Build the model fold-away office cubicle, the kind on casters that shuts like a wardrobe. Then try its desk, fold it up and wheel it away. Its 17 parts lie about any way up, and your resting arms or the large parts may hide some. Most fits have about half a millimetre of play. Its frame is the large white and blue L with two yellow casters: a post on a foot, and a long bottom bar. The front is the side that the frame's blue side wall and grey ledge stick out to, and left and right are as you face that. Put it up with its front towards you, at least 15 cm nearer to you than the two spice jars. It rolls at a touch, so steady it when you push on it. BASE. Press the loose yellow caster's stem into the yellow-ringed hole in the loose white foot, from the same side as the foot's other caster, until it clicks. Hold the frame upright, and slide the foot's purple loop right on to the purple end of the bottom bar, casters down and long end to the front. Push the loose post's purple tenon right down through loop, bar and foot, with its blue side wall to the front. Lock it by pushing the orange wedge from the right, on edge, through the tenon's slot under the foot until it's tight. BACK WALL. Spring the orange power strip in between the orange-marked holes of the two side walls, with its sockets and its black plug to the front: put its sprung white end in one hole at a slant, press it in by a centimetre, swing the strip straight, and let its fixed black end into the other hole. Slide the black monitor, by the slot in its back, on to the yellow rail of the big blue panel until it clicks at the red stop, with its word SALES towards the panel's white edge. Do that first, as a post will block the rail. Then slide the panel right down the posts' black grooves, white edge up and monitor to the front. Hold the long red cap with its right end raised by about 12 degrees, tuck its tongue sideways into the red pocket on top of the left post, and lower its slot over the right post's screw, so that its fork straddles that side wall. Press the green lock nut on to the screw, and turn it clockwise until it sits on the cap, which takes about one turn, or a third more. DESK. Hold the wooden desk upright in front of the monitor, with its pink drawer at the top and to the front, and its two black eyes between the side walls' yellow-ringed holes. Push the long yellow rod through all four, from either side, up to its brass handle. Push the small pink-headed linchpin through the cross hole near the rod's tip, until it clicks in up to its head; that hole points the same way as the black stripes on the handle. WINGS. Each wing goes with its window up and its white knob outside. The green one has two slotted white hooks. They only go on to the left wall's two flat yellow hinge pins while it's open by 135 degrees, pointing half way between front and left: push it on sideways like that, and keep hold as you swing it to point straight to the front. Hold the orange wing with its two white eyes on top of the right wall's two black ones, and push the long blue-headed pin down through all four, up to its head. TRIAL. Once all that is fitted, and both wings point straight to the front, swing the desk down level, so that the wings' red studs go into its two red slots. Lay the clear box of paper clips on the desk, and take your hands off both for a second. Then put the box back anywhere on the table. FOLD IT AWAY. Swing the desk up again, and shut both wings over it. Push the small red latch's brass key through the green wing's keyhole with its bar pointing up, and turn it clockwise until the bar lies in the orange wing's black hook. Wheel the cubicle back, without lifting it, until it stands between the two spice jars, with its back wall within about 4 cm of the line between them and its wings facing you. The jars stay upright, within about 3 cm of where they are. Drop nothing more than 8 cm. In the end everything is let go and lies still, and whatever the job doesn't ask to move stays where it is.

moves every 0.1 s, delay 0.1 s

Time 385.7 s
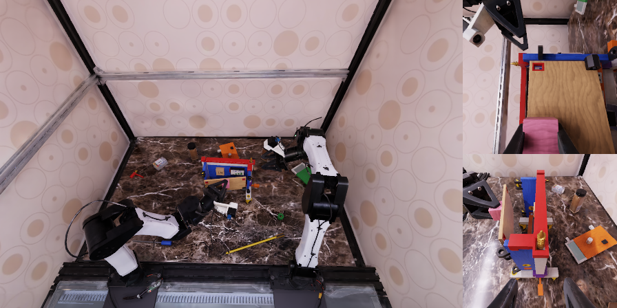C551 R527667374413549506507500600040 L490675354562500578500600500030

R483505502
R483501502
R485499502
R487497502
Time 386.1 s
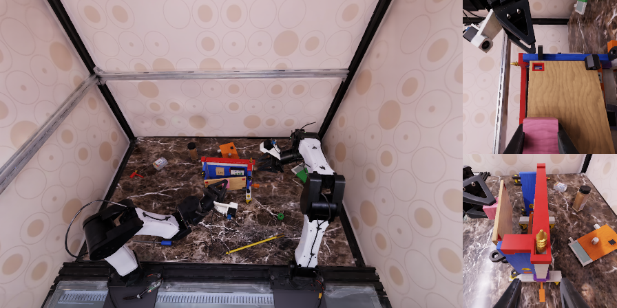C551 R523671374413549505506502600040 L490675354562500578500600500030

R488496502
R487497501
R487497501
R488496501
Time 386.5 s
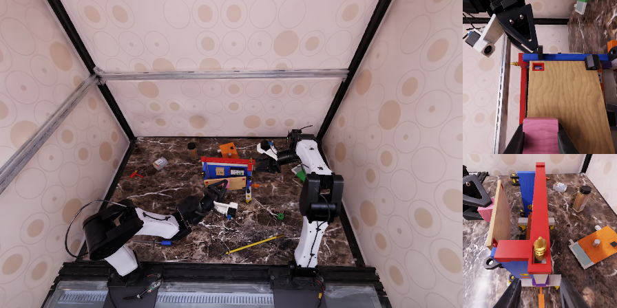C551 R521673375413549505506501600040 L490675354562500578500600500030

R492495501
R494494500
R495493499
R495493499
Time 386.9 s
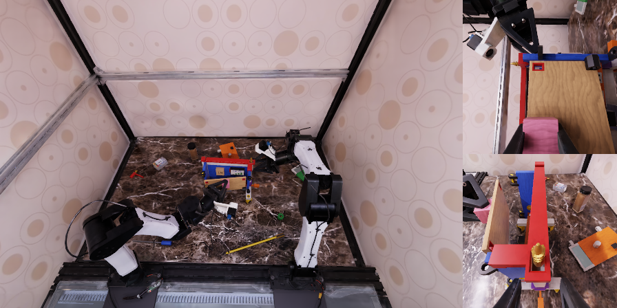C551 R520673375413549505507501600040 L490675354562500578500600500030

R495493498
R495493498
R496494498
R497496499
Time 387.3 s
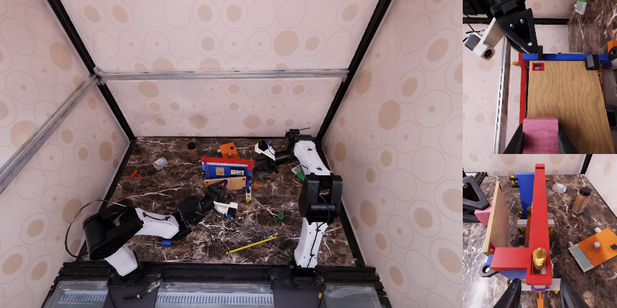C551 R519672375413549506506500600040 L490675354562500578500600500030

R499499500
hold
R499500500500500500461
R499500500500500500461
